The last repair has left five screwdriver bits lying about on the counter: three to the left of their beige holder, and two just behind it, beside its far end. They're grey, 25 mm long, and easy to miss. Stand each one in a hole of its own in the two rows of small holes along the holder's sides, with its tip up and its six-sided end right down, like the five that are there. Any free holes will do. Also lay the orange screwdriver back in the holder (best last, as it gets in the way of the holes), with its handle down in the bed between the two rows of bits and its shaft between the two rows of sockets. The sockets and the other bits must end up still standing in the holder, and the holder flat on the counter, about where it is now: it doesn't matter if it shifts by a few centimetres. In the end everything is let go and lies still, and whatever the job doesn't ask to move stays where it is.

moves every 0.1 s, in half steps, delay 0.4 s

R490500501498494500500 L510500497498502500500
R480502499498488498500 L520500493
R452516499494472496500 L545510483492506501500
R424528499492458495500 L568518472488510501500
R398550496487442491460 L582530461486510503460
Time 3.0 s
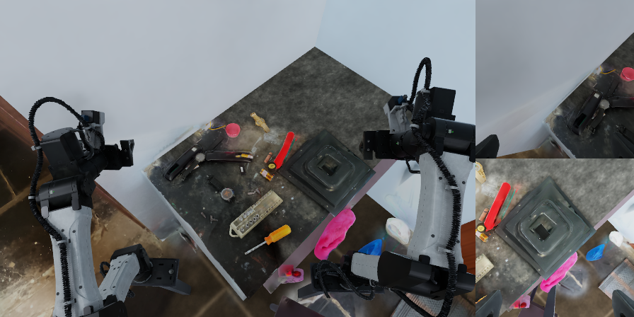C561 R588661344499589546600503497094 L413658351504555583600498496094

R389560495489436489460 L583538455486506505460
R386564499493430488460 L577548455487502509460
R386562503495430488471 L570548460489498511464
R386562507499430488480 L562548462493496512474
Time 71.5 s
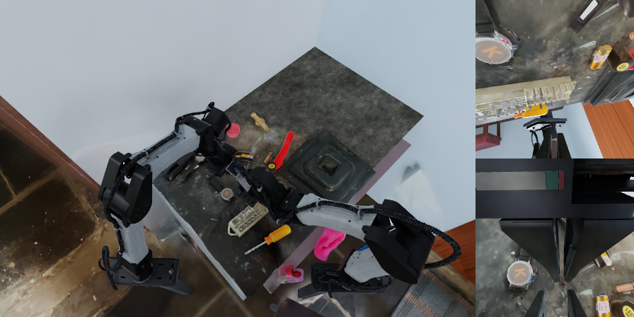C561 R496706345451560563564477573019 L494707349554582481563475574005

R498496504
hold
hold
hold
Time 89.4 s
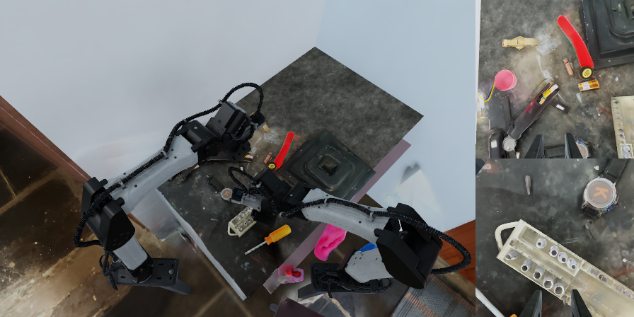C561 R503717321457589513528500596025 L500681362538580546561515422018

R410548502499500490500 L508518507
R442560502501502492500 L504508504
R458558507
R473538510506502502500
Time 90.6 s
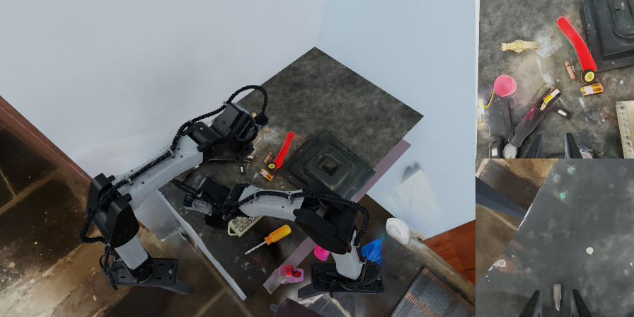C561 R471730320460591507523502597025 L502685364537580547560518422018

hold
hold
hold
hold
hold
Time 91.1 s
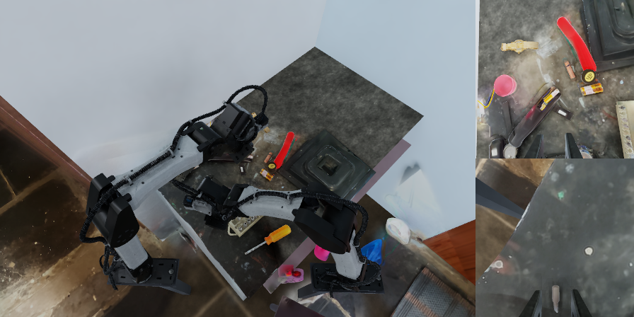C561 R471731321461592508523501597025 L502685364537580547560518422018

R498504500
R498508500
R498512500
R500514500
R502514500
R502514498
R506514498
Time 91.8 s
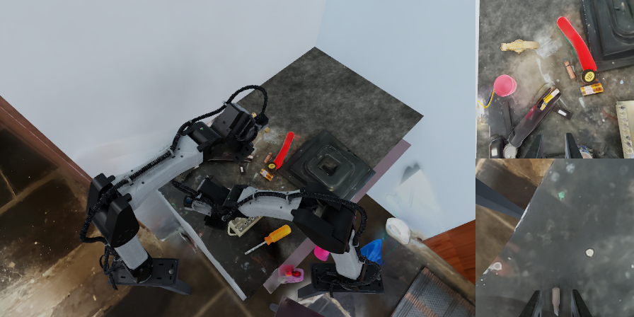C561 R470731321461592508523501597025 L502685364537580547560518422018

R508514496
R508514496
R508514496
R508512496
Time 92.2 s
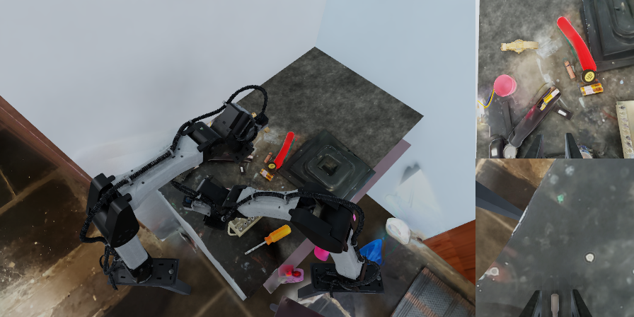C561 R470732321460591509523501597025 L502685364537580547560518422018

R508512496
R508510496
R508510496
R508510496
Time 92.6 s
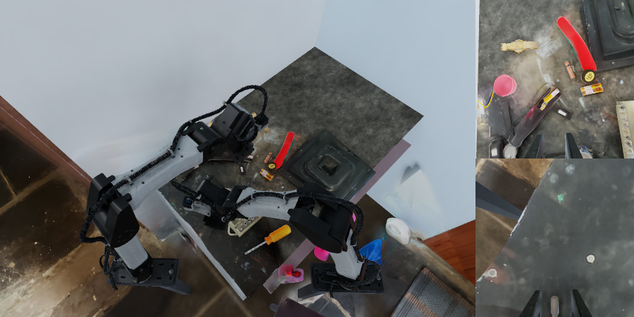C561 R470733321460591509523501597025 L502685364537580547560518422018

R506508498
R504504498
hold
hold
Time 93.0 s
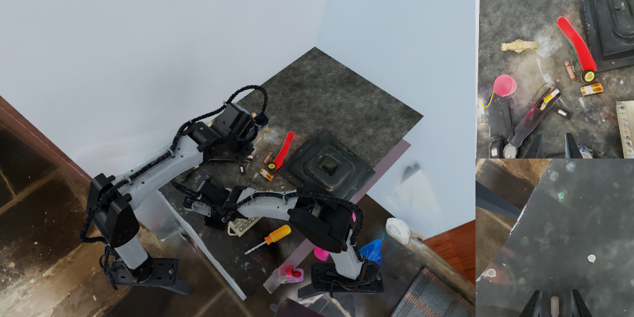C561 R470734321460591509523501597025 L502685364537580547560518422018

hold
R502504498
R502504498
R502504500
R504504498500498498475
R504504498500498498475
R504504498500498498491
R504504500
